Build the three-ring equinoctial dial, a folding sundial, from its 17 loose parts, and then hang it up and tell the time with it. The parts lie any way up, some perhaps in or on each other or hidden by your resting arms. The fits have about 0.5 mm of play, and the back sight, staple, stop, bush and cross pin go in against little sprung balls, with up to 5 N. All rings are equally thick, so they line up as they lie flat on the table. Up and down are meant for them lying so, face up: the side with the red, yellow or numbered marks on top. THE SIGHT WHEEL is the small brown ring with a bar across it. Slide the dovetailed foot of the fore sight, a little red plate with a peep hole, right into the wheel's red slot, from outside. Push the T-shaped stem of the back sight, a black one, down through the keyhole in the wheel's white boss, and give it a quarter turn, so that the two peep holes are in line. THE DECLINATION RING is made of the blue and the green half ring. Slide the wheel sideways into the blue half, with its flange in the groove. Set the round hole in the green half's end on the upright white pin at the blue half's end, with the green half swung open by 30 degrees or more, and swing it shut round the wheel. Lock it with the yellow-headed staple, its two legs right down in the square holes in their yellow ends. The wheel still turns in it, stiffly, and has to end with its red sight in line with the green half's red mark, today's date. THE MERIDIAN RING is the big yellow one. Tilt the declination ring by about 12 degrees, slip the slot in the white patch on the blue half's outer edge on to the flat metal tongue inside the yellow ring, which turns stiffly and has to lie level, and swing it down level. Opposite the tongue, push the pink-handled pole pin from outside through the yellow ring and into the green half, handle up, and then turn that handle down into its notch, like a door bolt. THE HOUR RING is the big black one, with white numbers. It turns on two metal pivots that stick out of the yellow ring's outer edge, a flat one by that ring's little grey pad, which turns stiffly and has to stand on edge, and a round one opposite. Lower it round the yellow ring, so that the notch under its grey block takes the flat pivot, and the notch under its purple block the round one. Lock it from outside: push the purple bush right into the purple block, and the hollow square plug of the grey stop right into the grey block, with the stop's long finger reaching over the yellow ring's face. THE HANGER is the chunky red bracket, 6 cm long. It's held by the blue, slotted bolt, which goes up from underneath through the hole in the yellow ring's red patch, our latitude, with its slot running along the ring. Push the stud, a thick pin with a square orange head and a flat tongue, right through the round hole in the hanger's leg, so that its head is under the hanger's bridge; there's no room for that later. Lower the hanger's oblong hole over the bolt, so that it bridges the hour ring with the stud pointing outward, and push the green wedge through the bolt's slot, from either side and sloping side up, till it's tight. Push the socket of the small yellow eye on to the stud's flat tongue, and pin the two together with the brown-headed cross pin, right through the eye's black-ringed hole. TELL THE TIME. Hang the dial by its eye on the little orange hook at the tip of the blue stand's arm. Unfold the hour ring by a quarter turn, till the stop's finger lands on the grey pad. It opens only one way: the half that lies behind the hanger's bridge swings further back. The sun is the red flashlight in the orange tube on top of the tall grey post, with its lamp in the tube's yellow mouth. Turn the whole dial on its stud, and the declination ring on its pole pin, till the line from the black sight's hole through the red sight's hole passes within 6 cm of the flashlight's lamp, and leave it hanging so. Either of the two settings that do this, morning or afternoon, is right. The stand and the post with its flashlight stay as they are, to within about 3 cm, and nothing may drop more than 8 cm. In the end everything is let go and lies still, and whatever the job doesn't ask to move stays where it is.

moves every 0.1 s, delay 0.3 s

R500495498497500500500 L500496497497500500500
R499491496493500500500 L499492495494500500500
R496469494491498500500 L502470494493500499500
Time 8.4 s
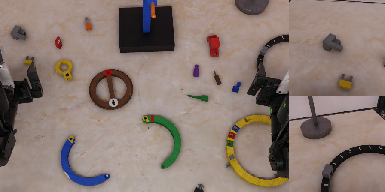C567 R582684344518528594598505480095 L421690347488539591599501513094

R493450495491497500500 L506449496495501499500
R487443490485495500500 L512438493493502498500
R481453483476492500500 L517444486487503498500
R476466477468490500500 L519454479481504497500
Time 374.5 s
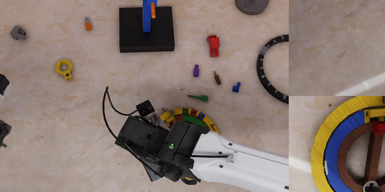C567 R513691295500597524589489545066 L430671301517591538591500459011

R496500502486497500500
R497501499489497500500
R497501499490498500500
R497501500491498501500
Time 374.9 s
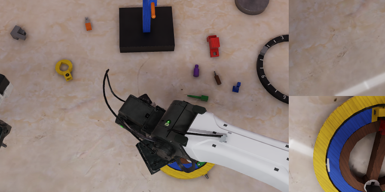C567 R512691296500599511587494548066 L430671301517591538591500459011

R496501501492499501500
R496501500494499501500
R497502498495498501500
R497502497496498501500
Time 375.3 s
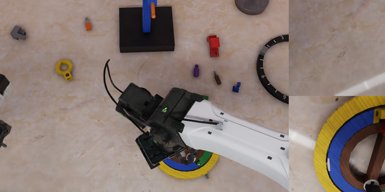C567 R512691297501600504587497549066 L430671301517591538591500459011

R497502498496499501500
R497502498496499501500
R497502499497499501500
R498501499
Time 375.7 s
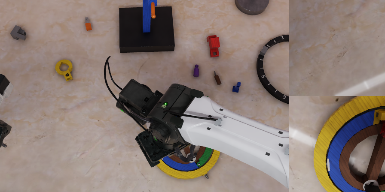C567 R512691297501600502587498550066 L430671301517591538591500459011

hold
hold
hold
hold
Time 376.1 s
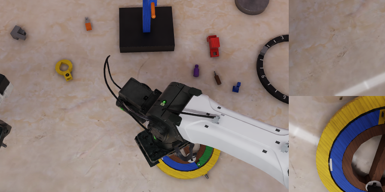C567 R511691297500600500586500550066 L430671301517591538591500459011

hold
R499508501
R497517502501500501500
R497525501
R499532500
R499531499
R498527500501500501500
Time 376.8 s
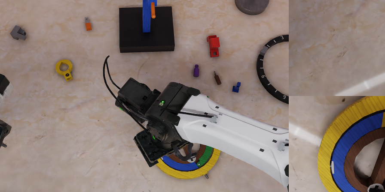C567 R511692297500600499586501551066 L430671301517591538591500459011

R497518501
R497514501
R498514500
R500515499
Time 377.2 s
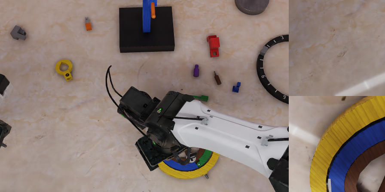C567 R512701297501600499586500551066 L430671301517591538591500459011

R501516498
R501515498
R500514498
R500511498
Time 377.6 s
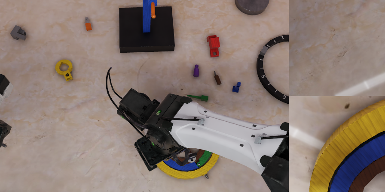C567 R511704297500600499586501551066 L430671301517591538591500459011

R501511498
R502512498
R502511497
R502509497
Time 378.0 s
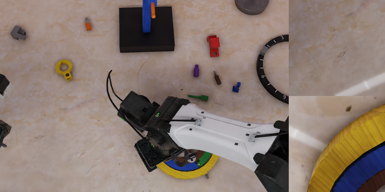C567 R511707297499600499586501551066 L430671301517591538591500459011

R501506497
R501505497
R502505497
R502504498
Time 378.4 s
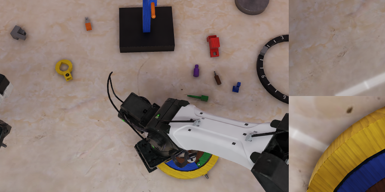C567 R511709297499600500586501551066 L430671301517591538591500459011

R501502499
hold
hold
hold
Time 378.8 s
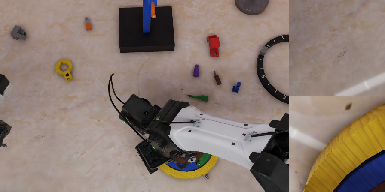C567 R511710297499600500586501551066 L430671301517591538591500459011

R500500499500500499472
R500500499500500499472
R500500499500500499485
R500500499499500499491
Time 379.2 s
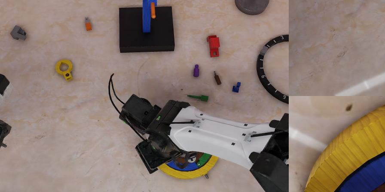C567 R511710297499600500586501551059 L430671301517591538591500459011

R500500499499500499491
R500500499499500499491
R502494499
R503488498499500498490
R502478499499498499490
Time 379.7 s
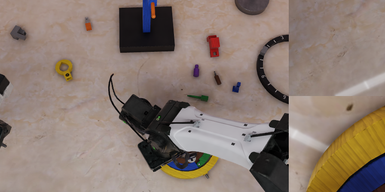C567 R511710297499600500586501551047 L430671301517591538591500459011

R500468501500497500490
R494469505502491501490
R490473508502486502490
R486479511503479502490
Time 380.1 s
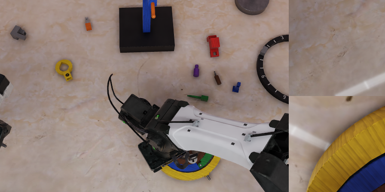C567 R512708296502600497586500551047 L430671301517591538591500459011

R485485512502475502490
R484491513502472501490
R485494512501470500490
R484493513502469500490
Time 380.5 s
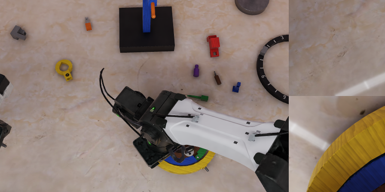C567 R508703298500600498580501560047 L430671301517591538591500459011

R483491513502469501490
R482491514502469502490
R483491514502469501490
R483492514502469501490
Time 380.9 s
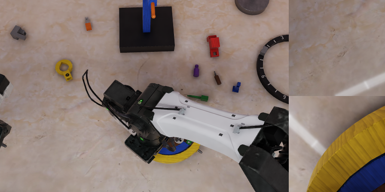C567 R503703301501600497561501579047 L430671301517591538591500459011

R483492513502469501490
R483491513502469501490
R483491513502469501490
R482491514502469501490
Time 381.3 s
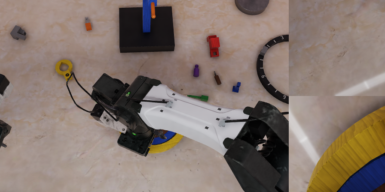C567 R498703304501600497541502591047 L430671301517591538591500459011

R483491514502469501490
R483491514502469501490
R483491513502469501490
R483490513502469501490
